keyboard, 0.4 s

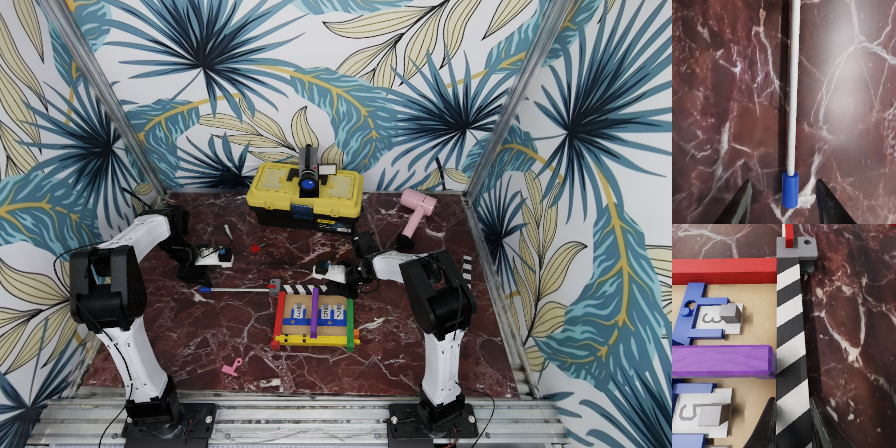R -10 872 443, -71 70 0, 1 0 100, 22. L -347 834 457, 34 94 -9, 2 -10 -99, 45. Camera 898, 1 79 62, 100 -2 0

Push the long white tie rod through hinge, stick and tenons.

R> x12 L> a34 f1 i3 q2 l7
